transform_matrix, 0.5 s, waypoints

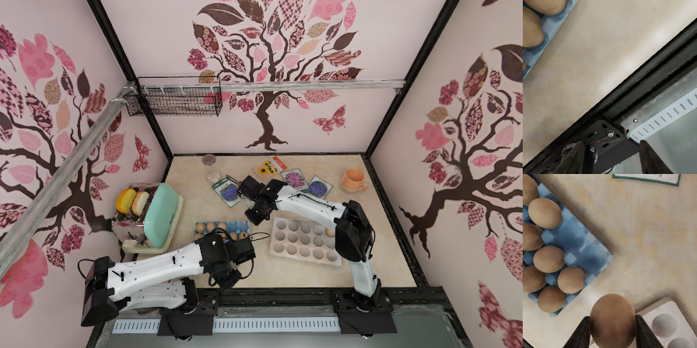R 277 69 129, 18 23 -96, 73 -69 -2, 39. L 54 165 120, -1 1 -100, -70 -71 0, 50. Camera -131 43 888, 64 0 -77, -1 -100 -1
right matrix: 0.663 0.726 0.183 0.277 0.690 -0.687 0.227 0.069 0.291 -0.024 -0.956 0.129; gripper: 0.039
left matrix: 0.711 -0.703 -0.009 0.054 -0.703 -0.711 0.010 0.165 -0.013 -0.001 -1.000 0.120; gripper: 0.050

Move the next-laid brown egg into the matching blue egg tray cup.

right matrix: 0.672 0.706 0.224 0.282 0.659 -0.708 0.254 0.155 0.338 -0.023 -0.941 0.119; gripper: 0.034
left matrix: 0.711 -0.703 -0.007 0.054 -0.703 -0.711 0.011 0.165 -0.013 -0.002 -1.000 0.120; gripper: 0.049
